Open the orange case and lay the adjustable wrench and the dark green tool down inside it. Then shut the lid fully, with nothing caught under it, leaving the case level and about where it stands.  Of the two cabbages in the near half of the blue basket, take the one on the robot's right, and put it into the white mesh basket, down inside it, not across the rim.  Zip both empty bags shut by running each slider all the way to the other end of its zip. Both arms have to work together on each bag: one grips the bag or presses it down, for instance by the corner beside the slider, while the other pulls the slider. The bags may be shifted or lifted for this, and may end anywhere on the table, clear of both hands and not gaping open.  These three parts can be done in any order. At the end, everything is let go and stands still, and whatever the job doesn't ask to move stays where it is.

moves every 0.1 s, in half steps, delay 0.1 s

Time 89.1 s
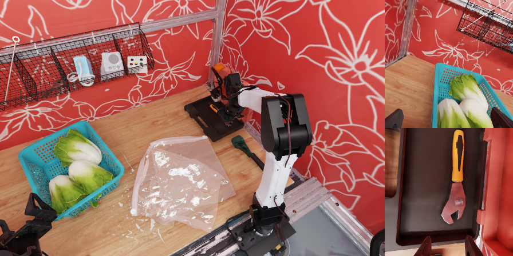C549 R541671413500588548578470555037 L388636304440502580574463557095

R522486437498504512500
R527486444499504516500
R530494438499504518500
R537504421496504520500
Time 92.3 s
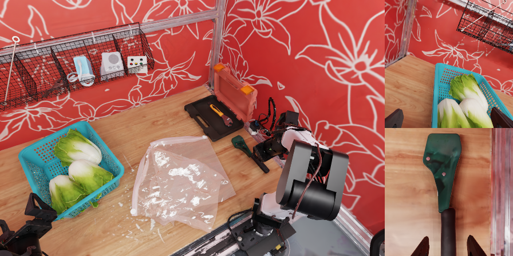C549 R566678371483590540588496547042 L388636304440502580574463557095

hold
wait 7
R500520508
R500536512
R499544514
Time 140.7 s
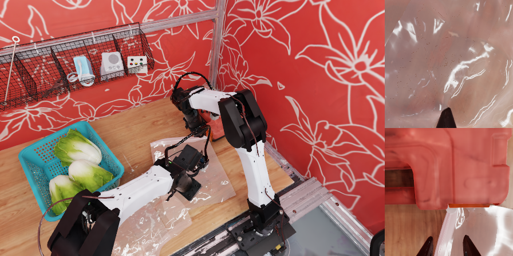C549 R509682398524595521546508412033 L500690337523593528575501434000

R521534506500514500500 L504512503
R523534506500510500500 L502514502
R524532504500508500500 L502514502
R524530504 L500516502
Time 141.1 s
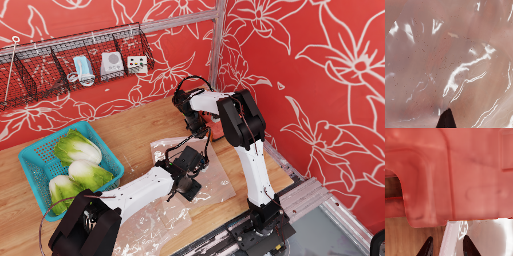C549 R510686400524595521542509410033 L501691338524593529575501434000

R520524502 L498516500
R520524502 L498518498
R520524502 L496522497
R522528502 L497526495
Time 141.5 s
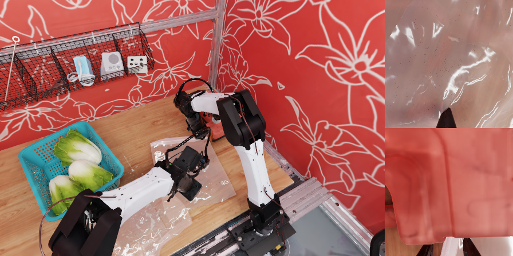C549 R511688400523595521541510409033 L501691338525592530575501434000

R522528500 L495528495
R521524498 L495528495
R517518497 L493526493495498503500
R517514497 L493526493495498505500
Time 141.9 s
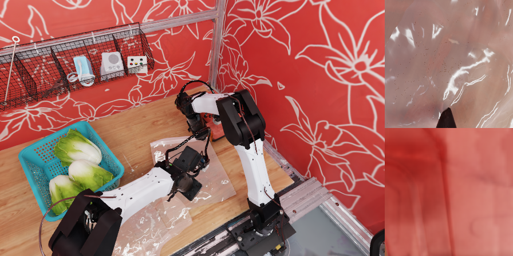C549 R512689401524595521540510409033 L501691339525592530575501434000

R517512497 L494528491493498505500
R517512495 L494526491493498505500
R517512495 L494526491493498505500
R515510495 L492526490493498505500
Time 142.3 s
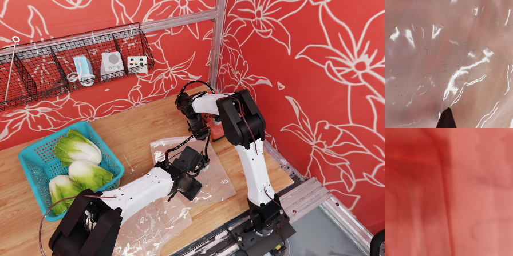C549 R512690401524595521540510409033 L502691339525592531575501434000

R511508496 L494526491495498505500
R509508496 L492526490493498505500
R509508496 L492526490493498505500
R509508496 L492526490493498505500
R509508496 L492526490493498505500
R509508496 L492526490493498505500
R509508496 L494526491493498505500
R509508496 L494526491493498505500
R509508496 L492526490493498505500
R509508496 L492526490493498505500
R511502494 L492526490493498505500
R513498494 L494526491493498505500
R515500495 L494526491495498505500
R516502493 L492526490493498505500
R516506493 L492526490493498505500
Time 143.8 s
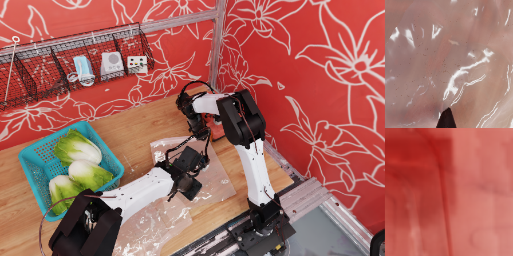C549 R513690401523595522541511409033 L502691339525592531575501434000

R516510493 L492526490493498505500
R516510493 L492526490493498505500
R516510493 L492526490493498505500
R516510493494502497500 L492526490493498505500
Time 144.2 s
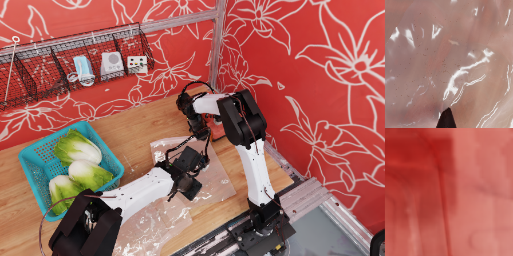C549 R513690401523595522541511409033 L502691339525592531575501434000

R516510493494502497500 L492526490493498505500
R516510493494502497500 L492526490493498505500
R516510493494502497500 L492526490493498505500
R516510493494502497500 L492526490493498505500
R516510493494502497500 L492526490493498505500
R516510493494502497500 L492526490493498505500
R516510493494502497500 L492526490493498505500
R516510493494502497500 L494526491493498505500
R516510493494502497500 L492526490493498505500
R516510493494502497500 L492526490493498505500
R518510493494502497500 L494526491493498505500
R522512492494502497500 L492526490493498505500
R522514492 L492526490493498505500
R522518490494502497500 L494526491493498505500
R522516490494504497500 L492526490493498505500
R522516490494504497500 L492526490493498505500
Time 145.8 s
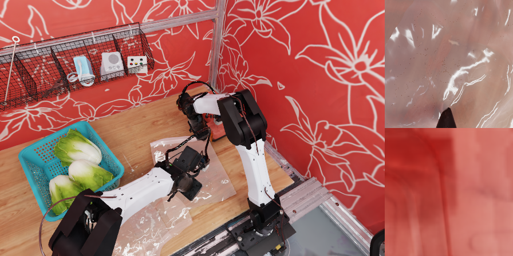C549 R513690401523595523541512410033 L502691339525592531575501434000

R522518490494504497500 L492526490493498505500
R522516490494504497500 L492526490493498505500
R520518490493504497500 L492526490493498505500
R520518490493504495500 L492526490493498505500
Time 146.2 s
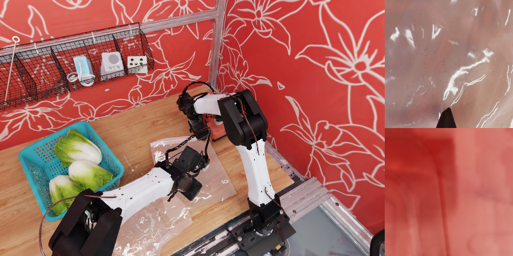C549 R513690401522595523541512410033 L502691339525592531575501434000

R520518490493504495500 L492526490493498505500
R520516490493504497500 L492526490493498505500
R520518490493504497500 L492526490493498505500
R520518490493504495500 L492526490493498505500
R520516490493502495500 L492526490493498505500
R520516490493502497500 L492526490493498505500
R520516490493502495500 L492526490493498505500
R520518490493504495495 L492526490493498505500
R520518490493504497495 L492526490493498505500
R518516489493504497494 L492526490493498505500
R516516491494502497494 L492526490493498505500
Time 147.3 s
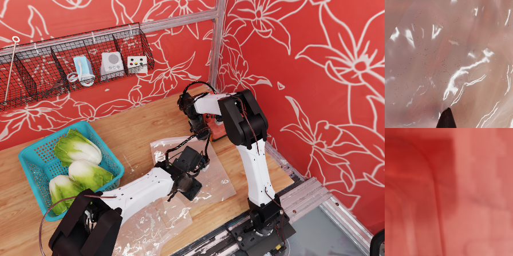C549 R514690401523595522541511409028 L502691339525592531575501434000

R512516490494502497494 L492526490493498505500
R512516492494502497494 L492526490493498505500
R509516494496502497494 L492526490493498505500
R509516494496502497494 L492526490493498505500
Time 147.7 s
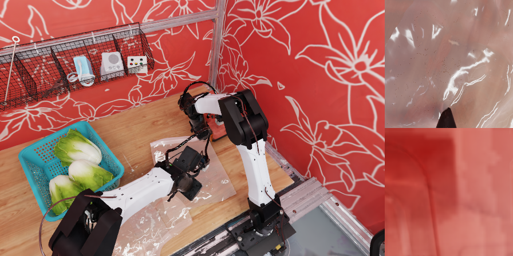C549 R514690401523595522541511409019 L502691339525592531575501434000

R510516490494502497494 L492526490493498505500
R512516488494502497494 L492526490493498505500
R510516488493502497494 L492526490493498505500
R510516488493502497495 L492526490493498505500
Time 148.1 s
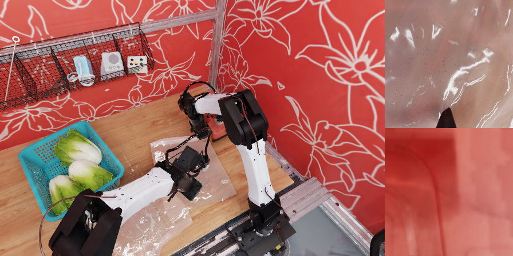C549 R514690402523595523541512410015 L502691339525592531575501434000

R510516488493502497495 L492526490493498505500
R510516488493502497507 L492526490493498505500
R510514488493502497500 L492526490493498505500
R510514488493502497500 L492526490493498505500
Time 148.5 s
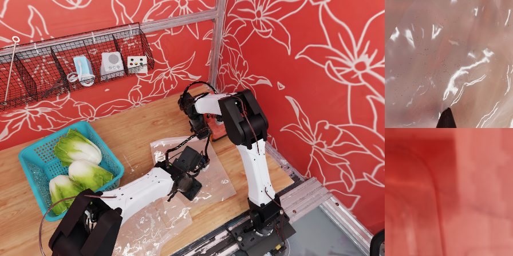C549 R514690402523595523541512410015 L502691339525592531575501434000

R510514488493502497500 L492526490493498505500
R510514488493502497500 L492526490493498505500
R510514488493502497500 L492526490493498505500
R510516488493502497500 L492526490493498505500
R510514488493502497500 L492526490493498505500
R510514488493502497500 L492526490493498505500
R510516488493502497500 L492526490493498505500
R510514488493502497500 L492526490493498505500
R510514488493502497500 L492526490493498505500
R510516488493502497500 L492526490493498505500
R501512486493502497500 L492526490493498505500
R489508484493502497500 L492526490493498505500
R479506482493502497500 L492526490493498505500
R469502480493502497500 L492526490493498505500
R459500478494500497500 L492526490493498505500
R446498474 L492526490493498505500
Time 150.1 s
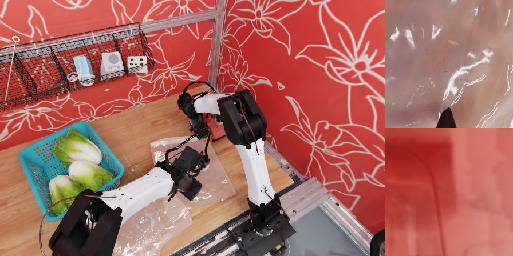C549 R514690401527594522538510408015 L502691339525592531575501434000

R425494466493496503500 L492526490493498505500
R410490461493496507500 L492526490493498505500
R400490457493496507500 L492526490493498505500
R397490454494496509500 L492526490493498505500
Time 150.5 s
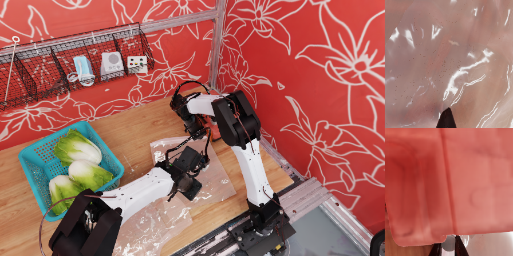C549 R508689400530593523539510409015 L502691339525592531575501434000

R418494460492498511500 L492526490493498505500
R424494459492500511500 L492526490493498505500
R430496460490500510500 L492526490493498505500
R426496460490500510500 L492526490493498505500
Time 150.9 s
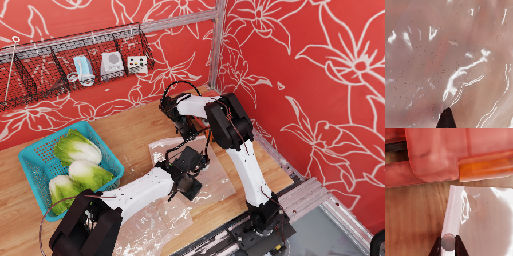C549 R500687397530592523540510409015 L502691339526592531575501434000

R434496463492498511500 L492526490493498505500
R438498464492498513500 L492526490493498505500
R442500465492498513500 L492526490493498505500
R442500465492498511500 L492526490493498505500
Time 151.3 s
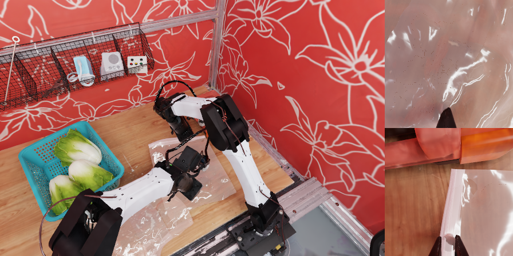C549 R496687396530592524540510409015 L502691339526592531575501434000

R440500464492498511500 L490526490493498505500
R440500464492498511500 L490526490493498505500
R441500467492498511500 L490526490493498505500
R445502467490498512500 L492526490493498505500
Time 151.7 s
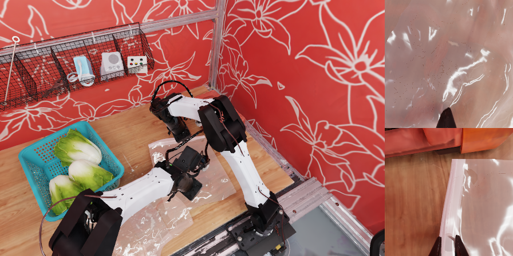C549 R493686395530592524540510409015 L502691339526592531575501434000

R451502468492498513500 L492526490493498505500
R457504472492498513500 L490526490493498505500
R457504472492498513500 L490526490493498505500
R457504472492498513500 L490526490493498505500
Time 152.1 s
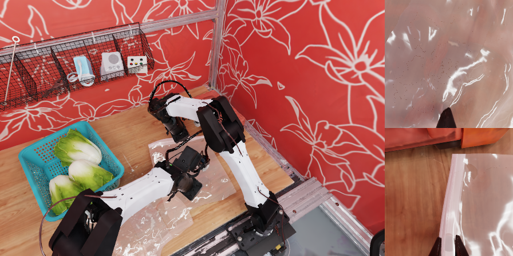C549 R492686395530592524540510409015 L502691339526592531575501434000

R457504472492498513500 L490526490493498505500
R460504472490498510500 L492526490493498505500
R470506476490498510500 L490526490493498505500
R481508480490500508500 L490526490493498505500
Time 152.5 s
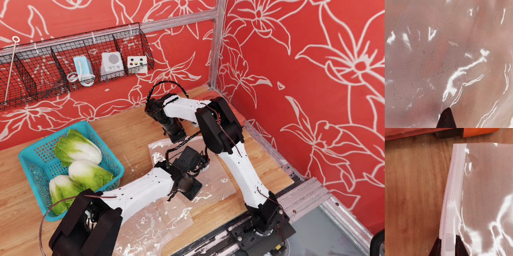C549 R488685393528593524540511409015 L502691339526592531575501434000

R491510484491500506500 L490526490493498505500
R492510486491500504500 L490526490493498505500
R492510486491500504500 L490526490493498507500
R494510487491500504500 L490526490493498507500
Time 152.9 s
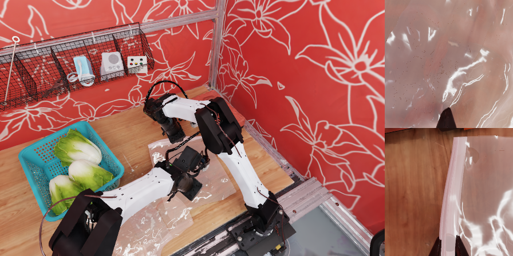C549 R488685393527593523540511409015 L502691339526592531575501434000

R496510487493500503500 L490526490493498505500
R498510487493500503500 L490526490493498505500
R498510487494500501500 L490526490493498507500
R498510487494500501500 L490526490493498505500
R498510487494500501500 L490526490493498505500
R498510487494500501500 L490526490493498507500
R498510487494500501500 L490526490493498505500
R498510487494500501500 L490526490493498507500
R498510487494500501500 L490526490493498507500
R498510487494500501514 L490526490493498505500
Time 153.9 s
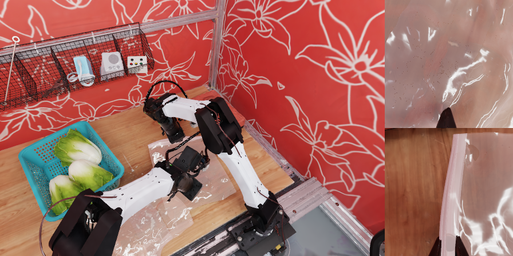C549 R487685393526594523540511409015 L502691339526592531575501434000

R498510487494500501510 L490526490493498505500
R503508493 L490526490493498507500
R519492508503500494500 L490526490493498507500
R526486515506500491500 L490526490493498507500
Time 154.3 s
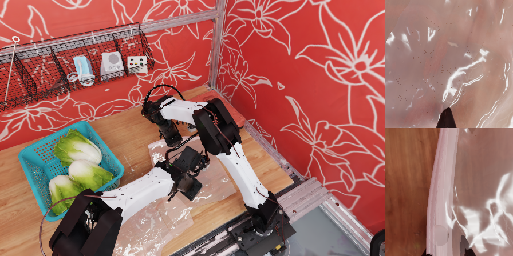C549 R484689388523596515540505408025 L502691339526592531575501434000

R520482524511500494500 L490526490493498507500
R516480525511500494500 L490526490493498507500
R514480525506498509500 L490526490493498507500
R512482523498496522500 L488526490493498507500
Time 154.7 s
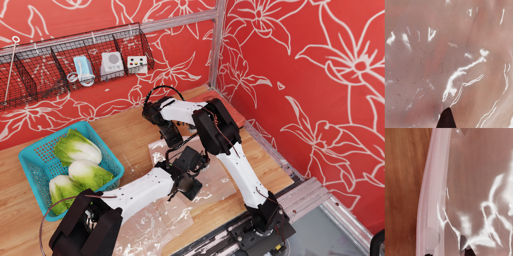C549 R485689388524596516540505409025 L502691339526591531575501434000

R508482520491494537500 L488526488493498507500
R496472520488494551500 L486526485490498508500
R490470519487492557500 L486526485490498508500
R485468517487490559500 L486526485491498506500
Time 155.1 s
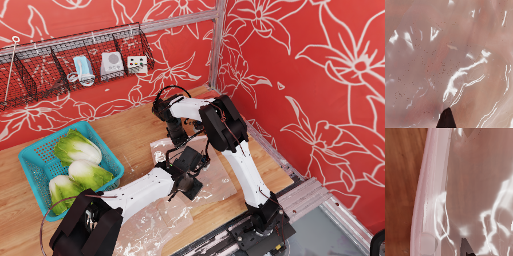C549 R489690389509599506540502408025 L503691340527591532575501434000

R481468517489490559500 L486526485491498506500
R479468516489490559500 L485526485490498508500
R477468516496490544500 L485526485490498508500
R477470516502492531500 L485526485490498508500
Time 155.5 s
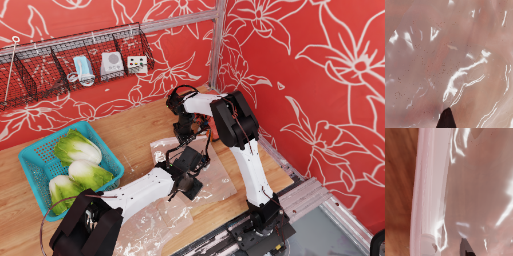C549 R490690389487599496541502409025 L503691340527591532575501434000

R477470514506494521500 L485526485490498508500
R480472510507496516500 L485526485491498506500
R482472511508496514500 L486526485491498506500
R484472511508498514500 L485526485490498508500
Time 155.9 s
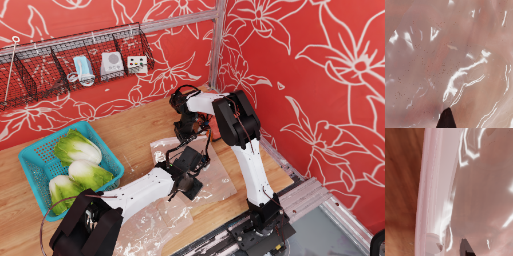C549 R489690389483598495543503410025 L503691340527591532575501434000

R486474512508498512500 L485526485490498508500
R490478510506500509500 L485526485490498508500
R497488507503500505500 L486526485490498508500
L486526485491498506500
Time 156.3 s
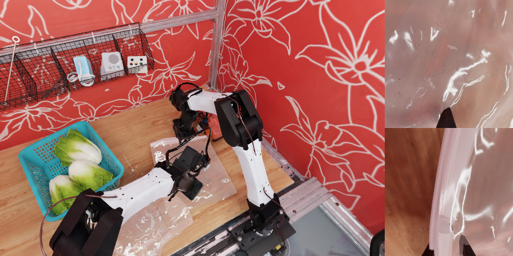C549 R487686391478597499543509410025 L503691340527591532575501434000

R502504500 L486526485491498506500
R500504498 L485526485490498508500
R500504498 L485526485490498508500
R500504498 L485526485490498508500
R500504498 L486526485491498506500
L486526485491498506500
L485526485490498508500
L485526485490498508500
L485526485490498508500
R511498506 L486526485491498506500
R521494510 L486526485491498506500
R520492512 L486526485491498506500
R524494515 L485526485490498508500
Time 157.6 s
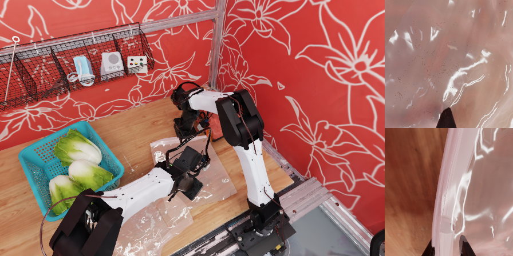C549 R489686392478598498542508410025 L503691340527591532575501434000

R520494514 L485526485490498508500
R517496515 L485526485490498508500
R515496515 L486526485490498508500
R515502515 L485526485490498508500
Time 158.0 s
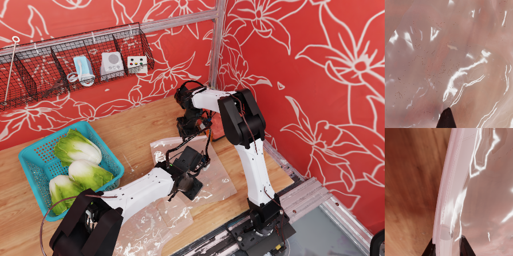C549 R491686392478597497543507410025 L503691340527591532575501434000

R517508517 L486526485490498508500
R519514518 L486526485491498506500
R519514518 L485526485491498506500
R517514517 L485526485490498508500
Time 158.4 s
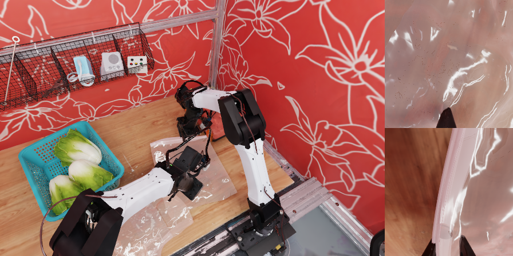C549 R491685392477597496544507410025 L503691340527591532575501434000

R519514516 L485526485490498508500
R519514516 L485526485490498508500
R519514516 L486526485491498506500
R519514516 L486526485491498506500
R518514514 L485526485490498508500
R515514509 L485526485490498508500
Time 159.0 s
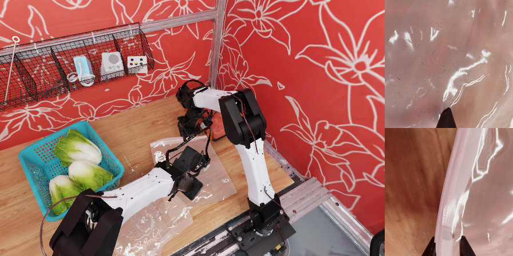C549 R492685394476597498543509410025 L503691340527591532575501434000

R510514502 L485526485490498508500
R507514497 L485526485490498508500
R505514495 L486526485491498506500
R505514495 L486526485491498506500
